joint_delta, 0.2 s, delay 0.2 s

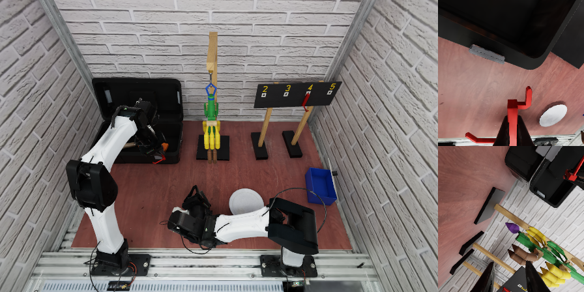R joints 79 99 54 2 69 -80, 227 32 157, 96 8 -26, 18 54 82, 35. L joints -11 112 109 -79 14 -38, 386 192 181, 8 -26 -96, 44 -86 27, 8. Camera -140 -39 904, 62 -1 -79, 0 -100 1

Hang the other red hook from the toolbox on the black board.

R500500500500500500501 L385451364568615106492
